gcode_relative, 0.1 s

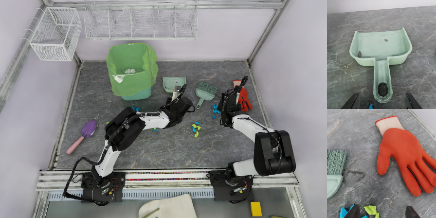R 368 -339 85, 68 -37 -63, -47 -88 1, 52. L 408 -51 74, 87 -5 -49, -8 -100 -4, 48. Camera -124 31 935, 48 -2 -88, -2 -100 1

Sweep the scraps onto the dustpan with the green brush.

T2 G91 G1 X2.8 Y-0.1 Z0.0 A-0.2 B-0.2 C0.5 S48.4
